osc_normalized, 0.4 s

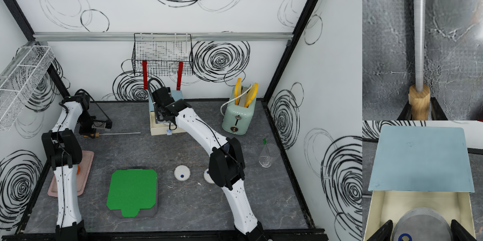R 487 -13 180, 64 6 -77, 11 -99 1, 73. L 501 380 20, 3 1 -100, -100 -8 -3, 22. Camera -132 -48 895, 63 -2 -77, -2 -100 1

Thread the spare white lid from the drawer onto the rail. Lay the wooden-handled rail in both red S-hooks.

[-0.108, -0.012, 0.160, 0.112, -0.171, -0.017, -0.35, -0.012, 0.014, 0.268, 0.009, -0.138, -0.003, 1.00]
